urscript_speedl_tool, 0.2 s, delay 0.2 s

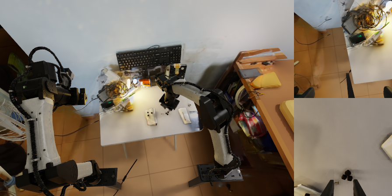R 109 813 468, -1 100 0, 84 1 -55, 28. L -330 547 370, 0 88 47, 100 -2 4, 94. Camera 848, -2 83 56, 100 2 0

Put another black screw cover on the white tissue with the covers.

speedl(in_tool([0.000, 0.000, 0.002, 0.00, 0.00, 0.00]), a=5) # right
rq_move(179) # right
speedl(in_tool([0.000, 0.000, 0.000, 0.00, 0.00, 0.00]), a=5) # left
rq_move(0) # left
